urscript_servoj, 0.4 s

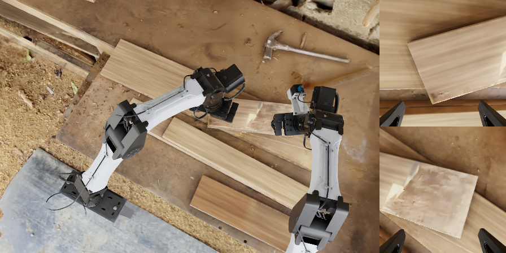R joints 14 131 117 -60 -16 -18, 488 -139 88, 20 33 -92, 58 -80 -16, 95. L joints -28 128 114 -68 4 -35, 412 80 83, 10 -12 -99, 11 -98 13, 95. Camera 24 -32 1144, 28 15 -95, 47 -88 0
servoj([0.2452, 2.2873, 2.0481, -1.0406, -0.2723, -0.3168]) # right
rq_move(0) # right
servoj([-0.4943, 2.2292, 1.9920, -1.1818, 0.0620, -0.6192]) # left
rq_move(0) # left

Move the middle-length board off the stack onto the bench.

servoj([0.2458, 2.3133, 1.9838, -0.9534, -0.2754, -0.3264]) # right
servoj([-0.5222, 2.2099, 1.8461, -0.9978, 0.0302, -0.6653]) # left
